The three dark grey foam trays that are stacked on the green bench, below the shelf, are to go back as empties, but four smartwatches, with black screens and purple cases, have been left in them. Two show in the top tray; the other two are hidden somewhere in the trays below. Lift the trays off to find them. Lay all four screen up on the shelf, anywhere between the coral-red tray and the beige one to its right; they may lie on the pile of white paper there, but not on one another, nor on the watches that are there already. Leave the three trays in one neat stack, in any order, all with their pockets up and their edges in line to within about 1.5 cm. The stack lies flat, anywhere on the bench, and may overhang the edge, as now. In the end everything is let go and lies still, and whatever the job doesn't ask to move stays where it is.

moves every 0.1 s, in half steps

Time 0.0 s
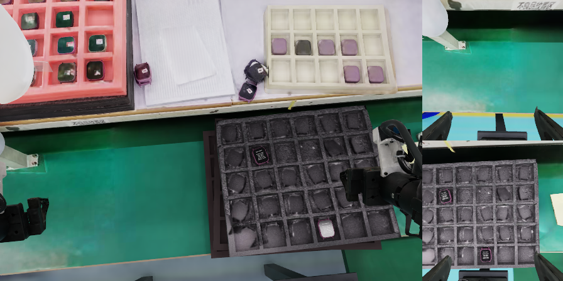C573 R579663281496590544600501507092 L406661266495589546600500509092

R494522485508498501460
R487544470516496502460
R478570447530492501471
R471580432542490503489
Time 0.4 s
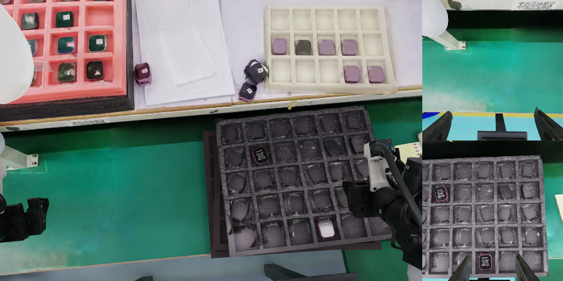C573 R577673276495585552600500508045 L406661266495589546600500509092

R469600418546488499495
R473612418549488496500
R482612428547492491500
R489602438546494489500
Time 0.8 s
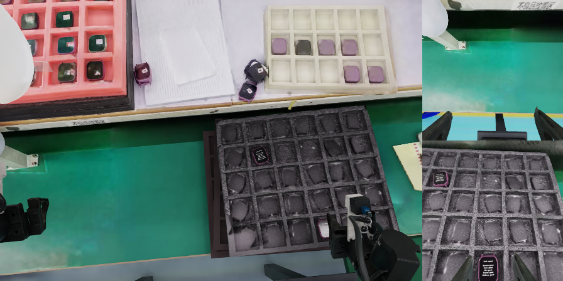C573 R574694262496567574599494511043 L406661266495589546600500509092

R496580461529494493500
R499558478517494496500
R494536495500492500500
R492524501492492503500
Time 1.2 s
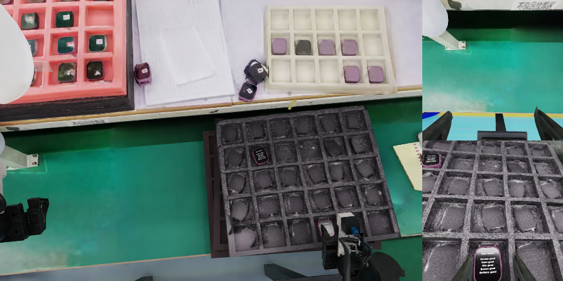C573 R574705258497563578599492510043 L406661266495589546600500509092

R494512503494494503500
R496506504
R496498504
R496496504
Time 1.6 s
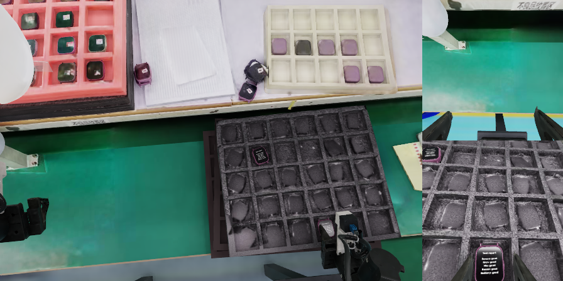C573 R574707257495565576599494511043 L406661266495589546600500509092

R498496504
R498496504
R498496504
R498496504
hold
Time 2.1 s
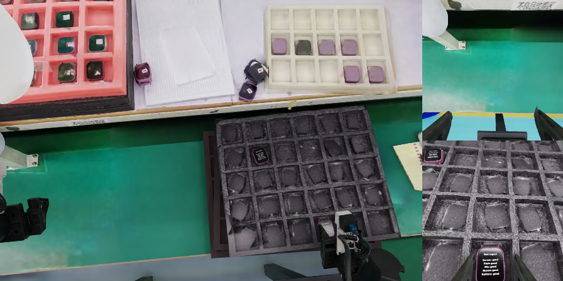C573 R574706258494564576599494513043 L406661266495589546600500509092

hold
hold
R500510498494500501500
R500520496485502504500
R499528494481502506500
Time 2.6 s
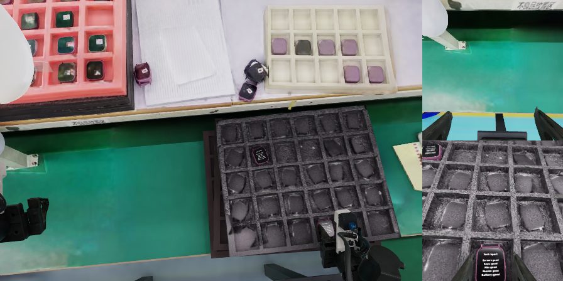C573 R574708258494568573599496513043 L406661266495589546600500509092

R499530494479502506500
R501528492481502504500
R501528492481502504500
R501518494488502503500
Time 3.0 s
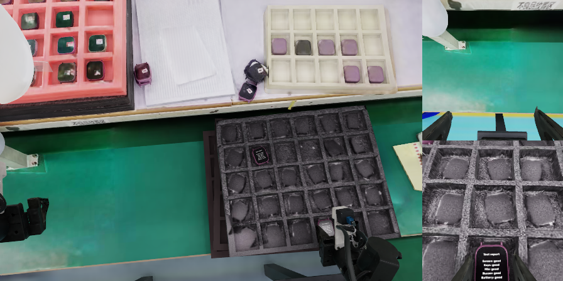C573 R573712257492574567599499513043 L406661266495589546600500509092

R501512494492502501500
R500506496
R500504496
R500504496
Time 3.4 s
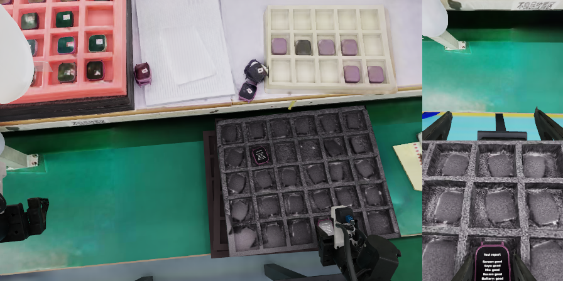C573 R573713257491575565599500514043 L406661266495589546600500509092

R502504496
R502504496
R502502496
R502502496
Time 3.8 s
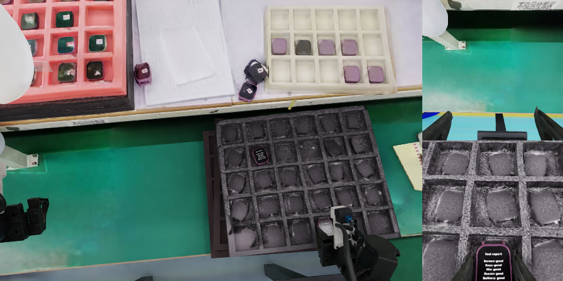C573 R573713257491576565599500513043 L406661266495589546600500509092

hold
hold
hold
R500500500500500500486
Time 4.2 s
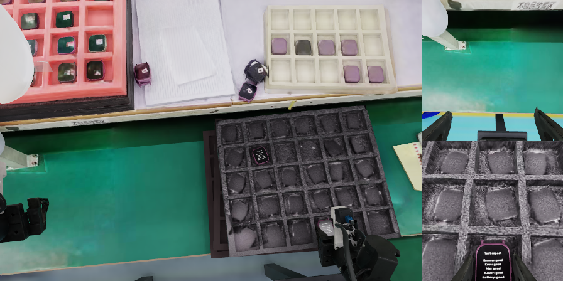C573 R573713257491576565599500513041 L406661266495589546600500509092

R500500500500500500486
R500500500500500500491
R500498500500500500491
R500500500500500500491
R502482502512500497490
R502468504523500495490
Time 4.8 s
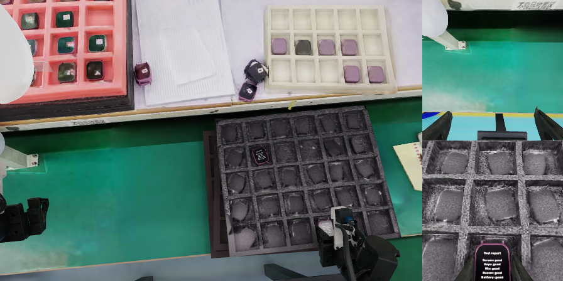C573 R573712257492574566599499513038 L406661266495589546600500509092

R498426516521500494490
R499398528510500497490
R493354547500500500490
R489332561496502502490
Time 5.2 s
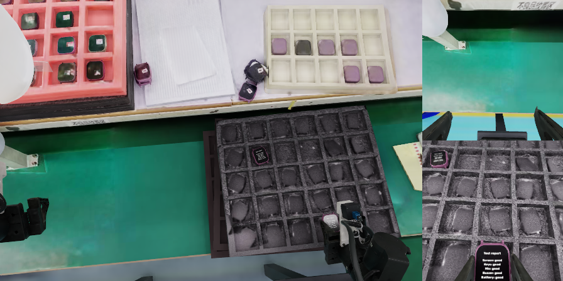C573 R572697261491574567599499515038 L406661266495589546600500509092

R467336575498502504490
R452346585504502504490
R429370593511500505490
R416386597519500506490
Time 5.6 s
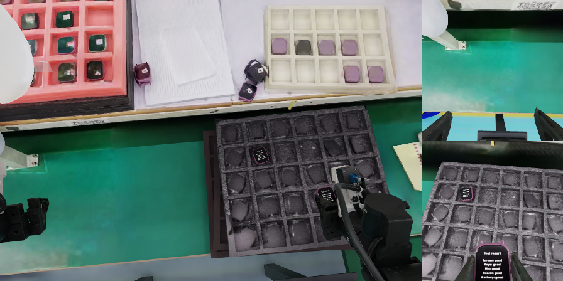C573 R561676274485576564598501522038 L406661266495589546600500509092

R402402600523500507490
R396406603527500507490
R391414604527498509490
R393412607527498509490
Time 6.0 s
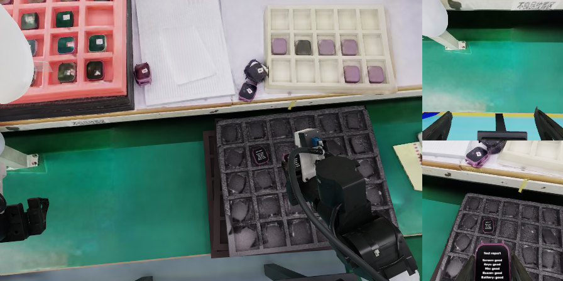C573 R541665292479569569596502528038 L406661266495589546600500509092

R396418615527496509490
R398422621527494509490
R407436630527492507490
R412442637527490507490
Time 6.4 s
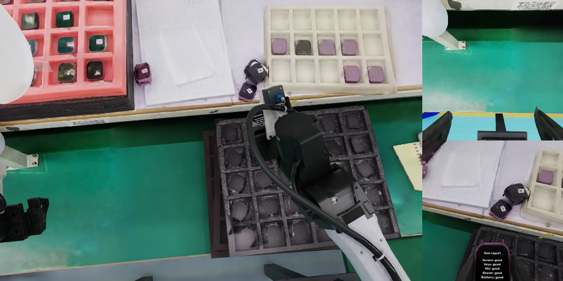C573 R524658314473560575595503532038 L406661266495589546600500509092

R419450644525486507490
R421456646526482505490
R424464640526480505490
R430472635527480507490
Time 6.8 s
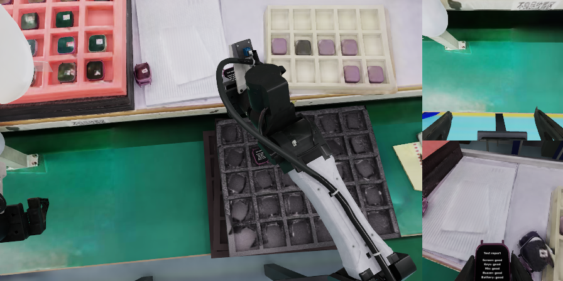C573 R510657338467551579593502537038 L406661266495589546600500509092

R443492610518482504490
R452510589508486499490
R465522558502488496490
R475528541500492496490
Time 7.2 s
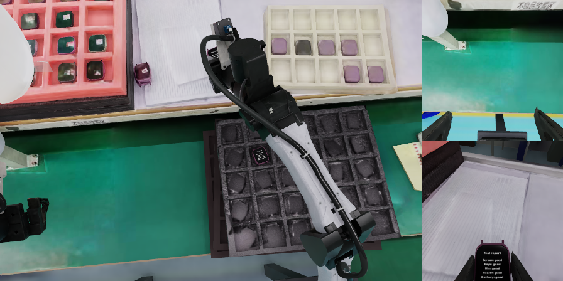C573 R503664352464551578591501542038 L406661266495589546600500509092

R487524525498494498490
R490516519500494498490
R492508513
R494502513502494500490
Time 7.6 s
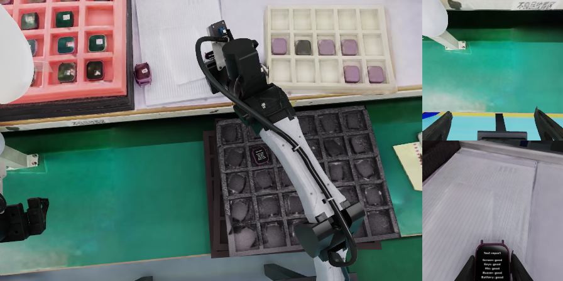C573 R502670354464555576591501542038 L406661266495589546600500509092

R495498511
R497496512
R497496508
R497496508
R497498508
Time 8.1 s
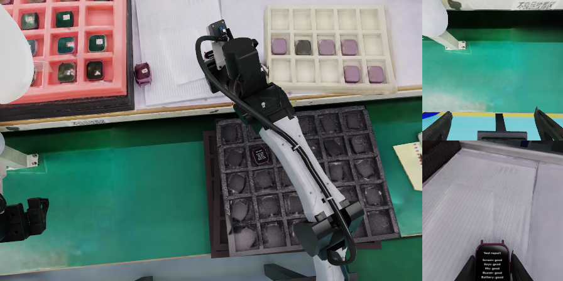C573 R501670355464555576591501543038 L406661266495589546600500509092

R497496508
R497498508
R499498506
hold
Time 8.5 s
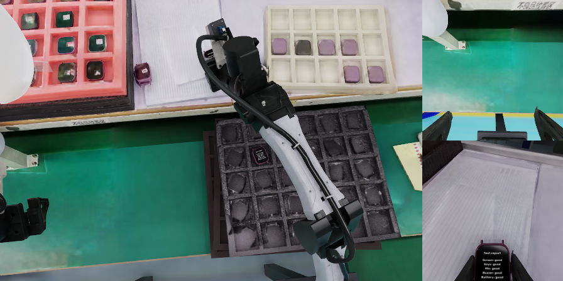C573 R501670356462554575590501544038 L406661266495589546600500509092

hold
hold
R500498502502502500514
R500498502502502500506
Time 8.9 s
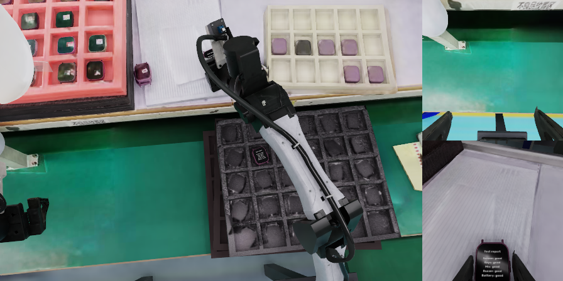C573 R501670356462554575589500545041 L406661266495589546600500509092

hold
hold
hold
hold
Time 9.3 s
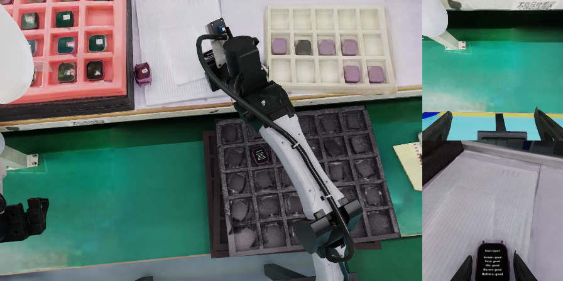C573 R501670356462553576589500545044 L406661266495589546600500509092

hold
R503480492502500500500
R506458487506500503500
R512432465513500506500
R521404442519500508500
R535402391513506508500
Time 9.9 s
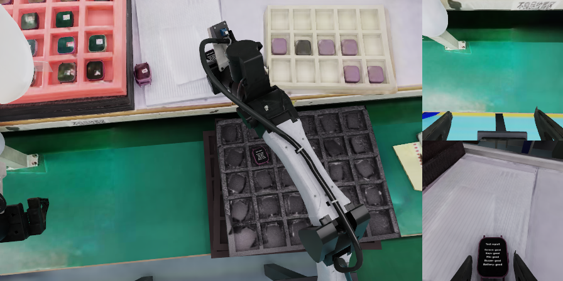C573 R503667352462551577590500544044 L406661266495589546600500509092

R545408354509510507500
R549438334503514506500
R543470332499516508500
R551504339495520506500
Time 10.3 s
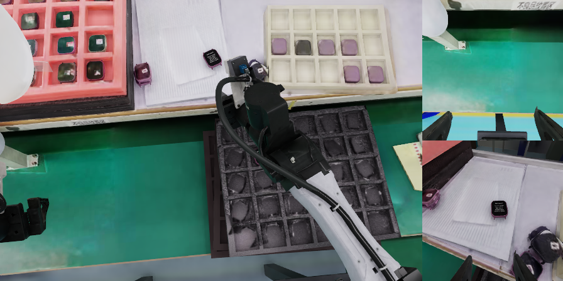C573 R509659330463549579591501542044 L406661266495589546600500509092

R558524348493522505500
R577552376493524505500
R592570404495524506500
R598602439493524505500
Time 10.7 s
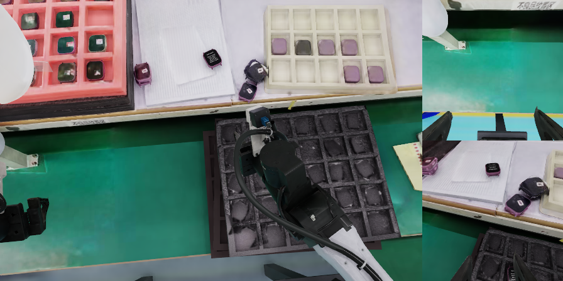C573 R521669306470551580594504533044 L406661266495589546600500509092

R593626462491520505500
R578642487480516496500
R555648494469508490500
R523624507469502490500
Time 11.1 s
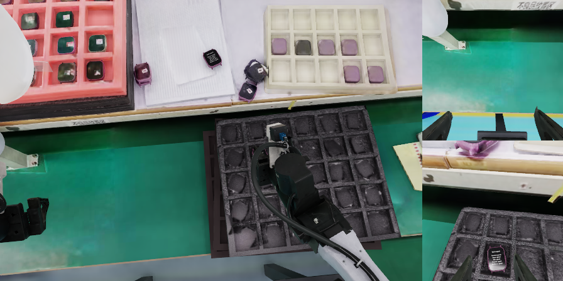C573 R533691305480560577597503523044 L406661266495589546600500509092

R505612511469498490500
R496586504477498491500
R496562500483498494500
R498530498492498497500
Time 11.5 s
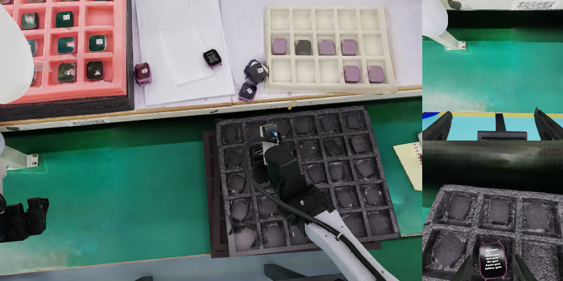C573 R534706306484572568597501522044 L406661266495589546600500509092

R496512498
hold
R498500496
R498500496
R496500496
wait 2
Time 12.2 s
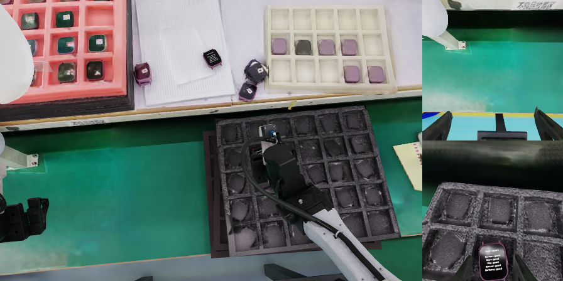C573 R534707306484572568597501523044 L406661266495589546600500509092

R500512498496498500500
R500524500494498497500
R502532498492500497500
R504538498491500495500
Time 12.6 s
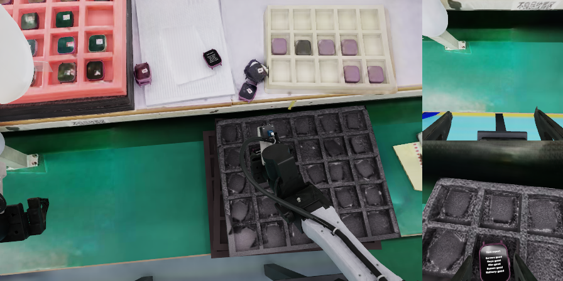C573 R533709306484574566597501524044 L406661266495589546600500509092

R504536498491502495500
R504536498491502495500
R504526498494502497500
R504514498
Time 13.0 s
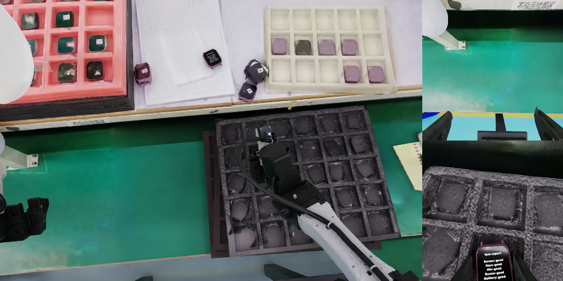C573 R533713306485576563597500524044 L406661266495589546600500509092

R504510498
R504510496
R504510496
R504510496
R504510496
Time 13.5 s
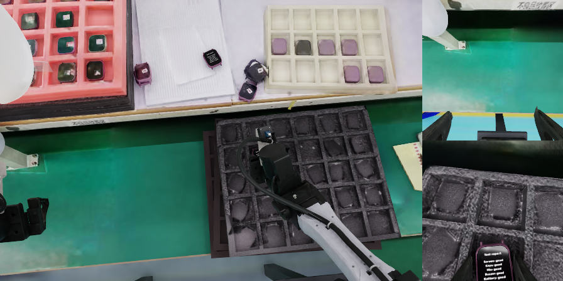C573 R533713306485576563597500524044 L406661266495589546600500509092

R504506498
R502506498
R502506498
R502506498
R502506498
R502506498
R502506498
R502506498
R502506498
R502506498
R502506498
R502506498
R502504498498500500485
R502506498498500500485
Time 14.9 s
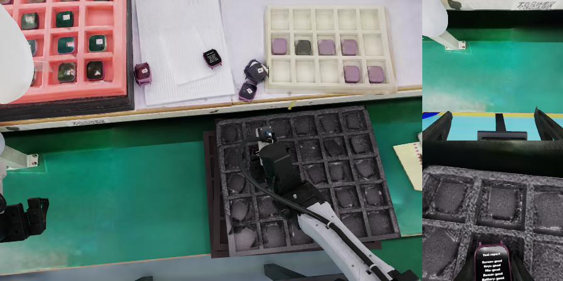C573 R533714306485576563597500523040 L406661266495589546600500509092

R500502498498500500489
R500502498498500500490
R500502498498500500490
R500482500504500502490
R500462500510500503490
R503430494517500508490
R503400490527500513490
R499352488540500519490
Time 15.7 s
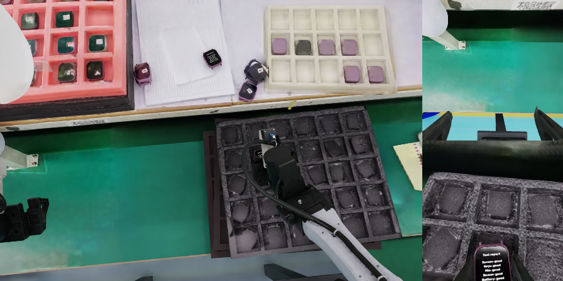C573 R534709304483573567597501523039 L406661266495589546600500509092

R492322485548500524490
R472310485550496524490
R453312485548494522490
R421322491535486512490
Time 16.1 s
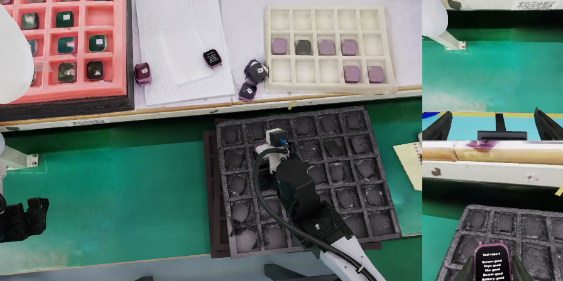C573 R530688301474557578596506527039 L406661266495589546600500509092

R399314501527482507490
R380320514524480505490
R371344521520480502490
R370370542516478500490
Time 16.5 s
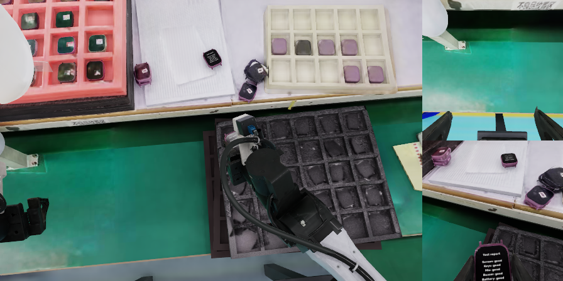C573 R510668304464554576592505540039 L406661266495589546600500509092

R375380558516476502490
R386392586518474502490
R390404596516470502490
R405428596516466500490
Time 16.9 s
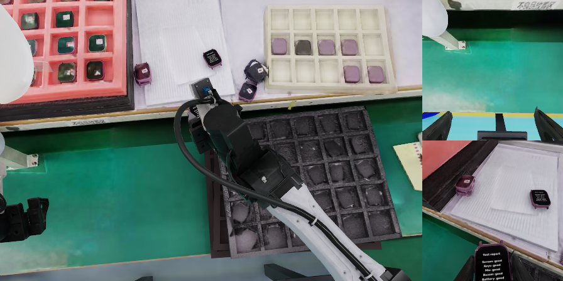C573 R491661320457554572587503549039 L406661266495589546600500509092

R419446593516466502490
R439470572510474499490
R446484554504482496490
R459490527504486496490
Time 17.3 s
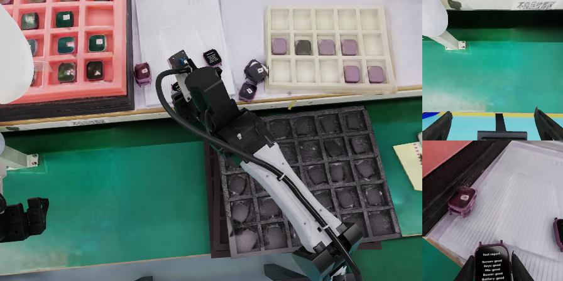C573 R482668334453559566582501557039 L406661266495589546600500509092

R468486516506490501490
R479480506508492501490
R483480504508494501490
R484488502506494501490
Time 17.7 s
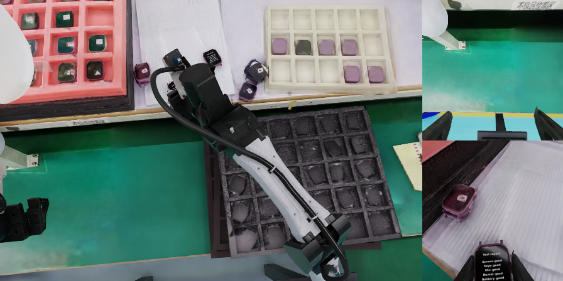C573 R480670336453560564581501558039 L406661266495589546600500509092

R483496504504494500490
R483494504504494500490
R484494502504494500490
R486496502504494498490
